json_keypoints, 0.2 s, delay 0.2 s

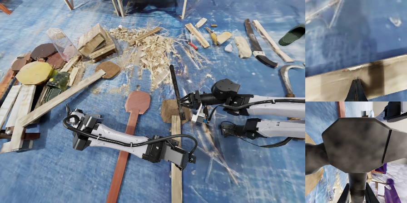R 107 -105 167, -10 96 -27, 6 28 96, 22. L -133 -116 35, -11 -52 -85, -98 21 -1, 0. Camera -48 6 611, 32 6 -94, 8 -100 -4
{"right": {"points": [119.4, -220.0, 200.2, 105.7, -111.1, 147.3, 108.2, -99.4, 187.1]}, "left": {"points": [-119.9, -53.0, 136.6, -142.6, -113.4, 34.9, -123.0, -117.7, 35.0]}}

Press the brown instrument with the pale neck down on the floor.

{"right": {"points": [156.7, -239.6, 217.8, 159.4, -139.7, 150.5, 161.7, -130.1, 167.9]}, "left": {"points": [-117.6, -44.4, 175.2, -139.9, -103.6, 72.7, -120.3, -107.8, 72.8]}}
